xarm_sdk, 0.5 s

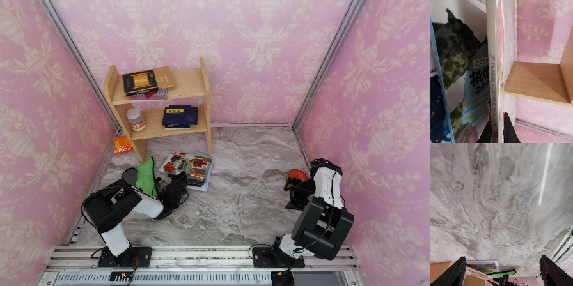R 206 -363 112, 6 36 -93, -99 17 0, 78. L 351 105 66, 93 -9 -34, 34 -8 94, 11. Camera -123 -57 885, 64 0 -77, 0 -100 0
right.set_servo_cartesian([206.1, -363.4, 112.0, -179.9, 21.3, -99.5])
right.set_gripper_position(726)
left.set_servo_cartesian([351.4, 104.6, 66.4, 110.2, -2.5, 83.5])
left.set_gripper_position(100)

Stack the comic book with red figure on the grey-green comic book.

right.set_servo_cartesian([206.2, -363.2, 112.0, -179.9, 21.2, -99.5])
left.set_servo_cartesian([344.7, 100.8, 52.1, 120.4, -15.5, 74.9])
left.set_gripper_position(408)
